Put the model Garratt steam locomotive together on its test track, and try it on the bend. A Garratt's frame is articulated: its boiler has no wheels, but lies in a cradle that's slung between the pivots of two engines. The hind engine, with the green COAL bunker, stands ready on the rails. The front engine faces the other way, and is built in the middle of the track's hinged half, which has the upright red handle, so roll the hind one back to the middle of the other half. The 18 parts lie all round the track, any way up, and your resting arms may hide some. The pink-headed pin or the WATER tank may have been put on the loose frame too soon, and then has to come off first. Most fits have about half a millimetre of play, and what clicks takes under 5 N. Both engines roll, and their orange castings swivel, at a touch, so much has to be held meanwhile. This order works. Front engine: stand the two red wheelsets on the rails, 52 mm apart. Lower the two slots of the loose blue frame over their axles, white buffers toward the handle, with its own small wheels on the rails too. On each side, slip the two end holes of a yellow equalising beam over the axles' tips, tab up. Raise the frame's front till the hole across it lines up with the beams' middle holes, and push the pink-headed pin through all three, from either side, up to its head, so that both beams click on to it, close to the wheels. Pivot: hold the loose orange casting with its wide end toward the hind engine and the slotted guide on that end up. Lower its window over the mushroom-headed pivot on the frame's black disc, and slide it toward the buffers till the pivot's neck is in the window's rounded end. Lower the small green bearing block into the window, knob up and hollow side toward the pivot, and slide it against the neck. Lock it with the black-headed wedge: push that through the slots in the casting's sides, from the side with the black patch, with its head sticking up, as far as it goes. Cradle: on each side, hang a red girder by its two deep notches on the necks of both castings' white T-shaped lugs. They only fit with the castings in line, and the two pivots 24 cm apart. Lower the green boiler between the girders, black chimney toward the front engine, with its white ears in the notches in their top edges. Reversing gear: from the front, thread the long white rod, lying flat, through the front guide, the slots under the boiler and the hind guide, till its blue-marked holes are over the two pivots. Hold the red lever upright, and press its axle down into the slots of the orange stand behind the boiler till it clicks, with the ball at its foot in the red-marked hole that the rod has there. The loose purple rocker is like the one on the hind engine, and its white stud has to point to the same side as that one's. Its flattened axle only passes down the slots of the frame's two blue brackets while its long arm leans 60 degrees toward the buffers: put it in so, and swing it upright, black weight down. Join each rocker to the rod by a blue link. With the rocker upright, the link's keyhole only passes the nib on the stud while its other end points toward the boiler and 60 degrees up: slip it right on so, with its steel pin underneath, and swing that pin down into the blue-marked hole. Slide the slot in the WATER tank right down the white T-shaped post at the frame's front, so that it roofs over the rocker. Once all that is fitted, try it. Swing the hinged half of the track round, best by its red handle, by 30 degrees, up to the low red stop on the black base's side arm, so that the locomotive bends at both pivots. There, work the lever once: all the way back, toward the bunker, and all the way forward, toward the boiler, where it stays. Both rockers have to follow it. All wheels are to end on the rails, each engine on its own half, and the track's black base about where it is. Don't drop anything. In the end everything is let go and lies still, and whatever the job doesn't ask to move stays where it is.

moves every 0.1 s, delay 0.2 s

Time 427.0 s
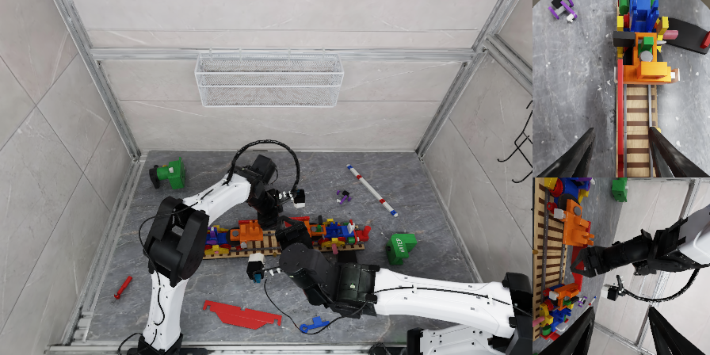C550 R511659345472534590476407528064 L511699374554584503509498400065

R529484526486513513500 L486478501
R524490518487510510500 L483476504
R518495511488508508500 L482474506500501501500
R509499504491504505500 L474469509
R504501500494502503500 L468465510500503502500
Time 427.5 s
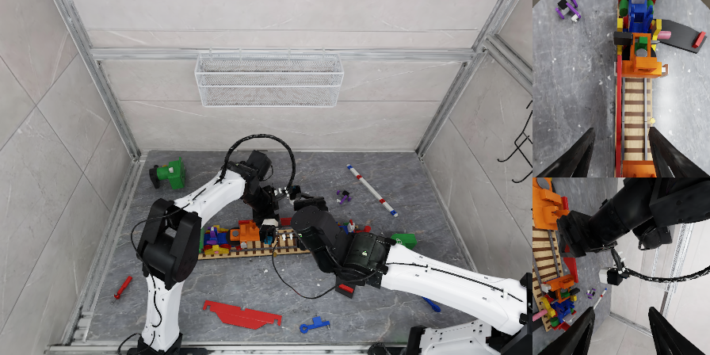C550 R521653356482542589495409542064 L507693374553585503510497401065

R501503500496501501500 L469469508499503502500
L466471502498504504500
L464476495496505506500
L461478491495506507500
R501499501 L458482485496506509500
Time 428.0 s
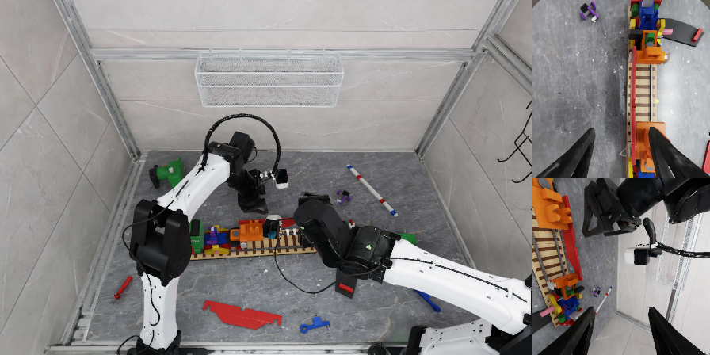C550 R522654356482546587497411546064 L496680379551586505510500400065

R501498501 L456488477495507511500
L456490471495507513500
L459491465497507513500
L460495461498507513500
L469500466497506511500
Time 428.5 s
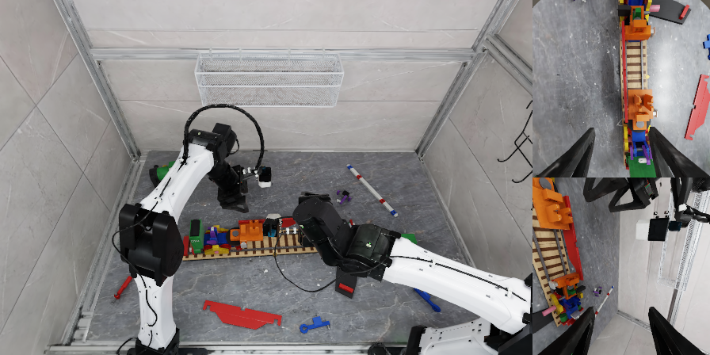C550 R522653356483547587498412547064 L482673374542591501504499400065

L473507466497506511500
L476514465497506511500
L475518458497507513500
L479517460499507512500
L483518463501507511500
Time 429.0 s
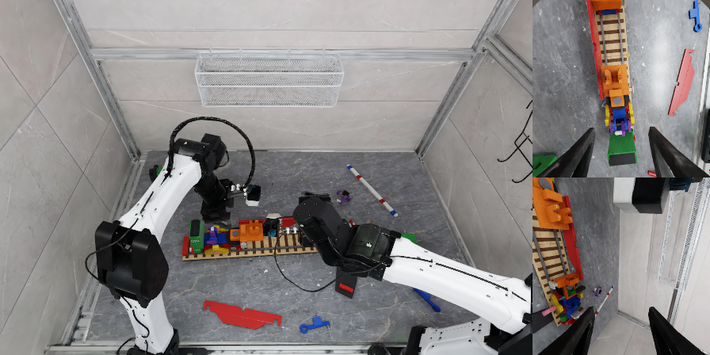C550 R522653356483547587498412547064 L472675358530595496499496400065

L487522463501507510500
L490517476500505508500
L493518478501504508500
L495521477501504508500
L494527466500504509500
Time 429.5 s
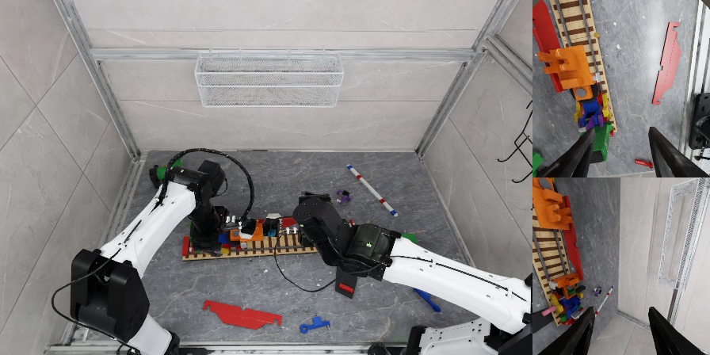C550 R522653356483547587498412547064 L469680345521598497492499400065

L495518476500502507500
L497519479501501506500
L500522478501501506500
L501529468500501508500
L500521477499500506500
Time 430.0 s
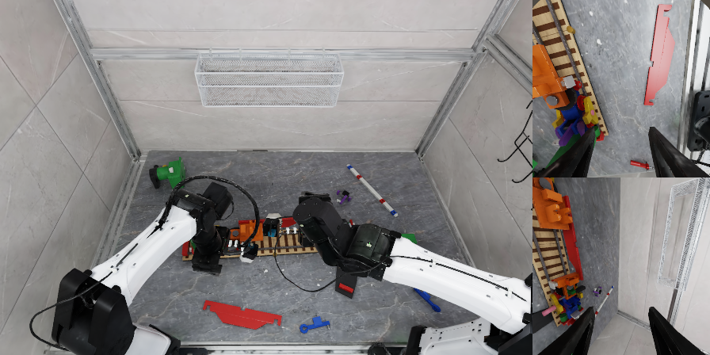C550 R522653356483547587498412547064 L469688333514599498486500401065

L502520480500499506500
L505523480500498505500
L504522479500499506500
L506521479499498505500
L507518485500497504500
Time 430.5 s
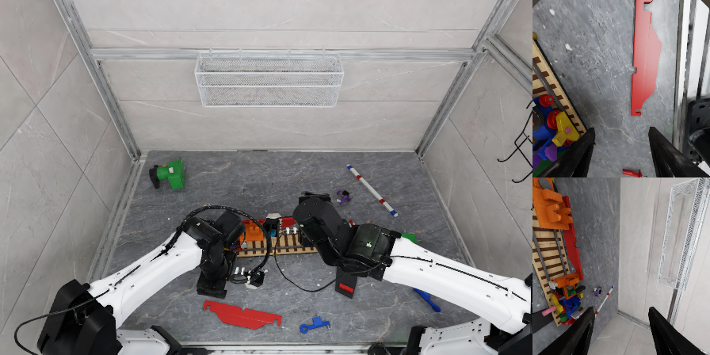C550 R522653356483547587498412547064 L472697321509600498481499402065

L506519484500497504500
L504517486500497504500
L503514489500497504500
L502510493500497504500
L500509494500498504500
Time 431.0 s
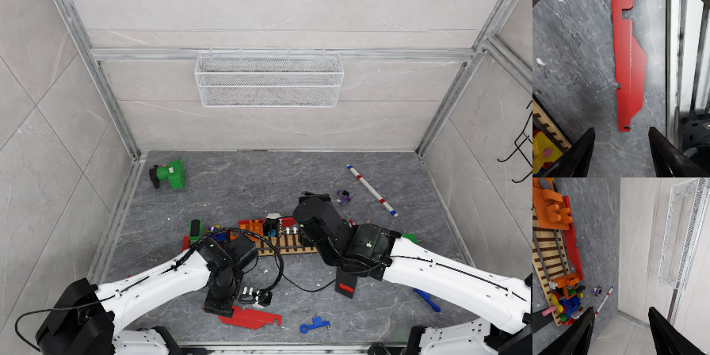C550 R522653356483547587498412547064 L476703315508600499481500402065

L499509494499498504500
L498510493499498505500
L498510493499499505500
L498510493499499505500
L496510494498499505500
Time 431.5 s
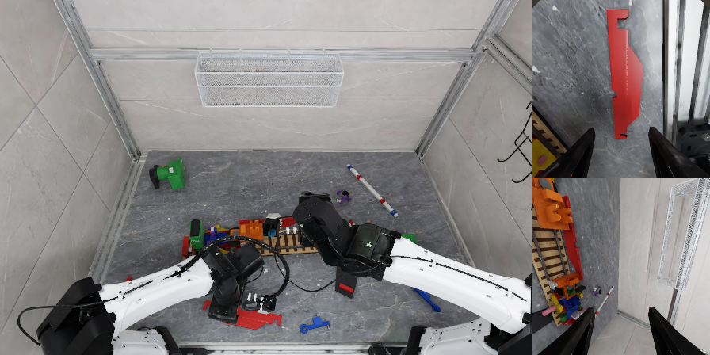C550 R522653356483547587498412547064 L479704313508600500481502402065

L495508497498499505500
L494507498498499505500
L494506498498499506500
L494507498498499506500
L494507498498499506500
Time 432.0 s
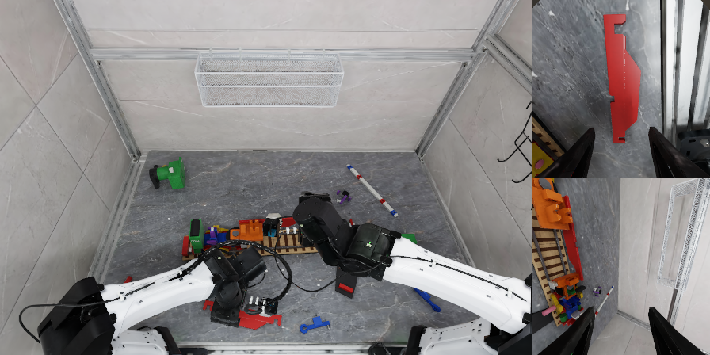C550 R522653356483547587498412547064 L479705312509600501482502402065

L494505498498499505500
L495502498499500503500
L496500498
L497500498
L498500499
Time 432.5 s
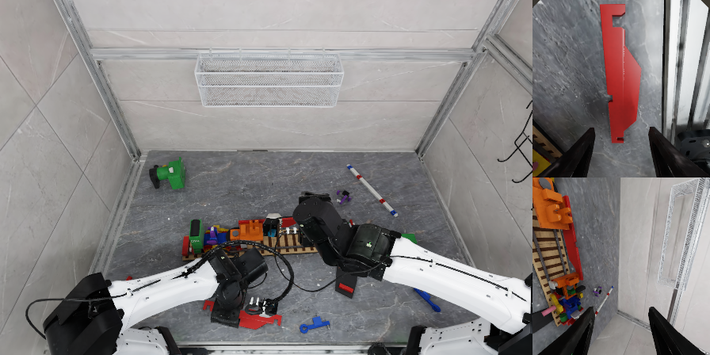C550 R522653356483547587498412547064 L478707312505600500483501402065

hold
hold
hold
hold
L502504502501500499500
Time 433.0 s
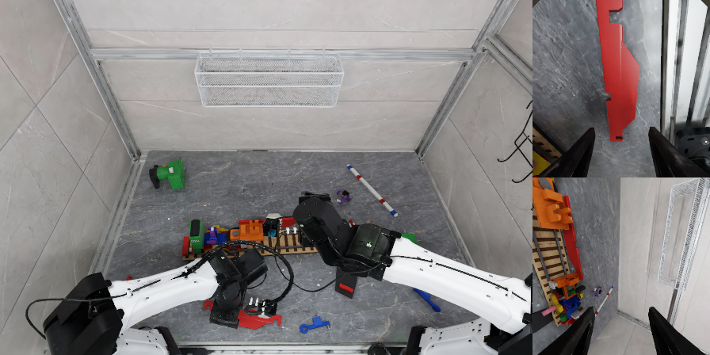C550 R522653356483547587498412547064 L478707311504600499483500402065

L504507503503499499500
L505513503503499498500
L506516503503499498500
L506518503503499498500
L507517504503500497500
L507515504503500497500
L507511504502500497500
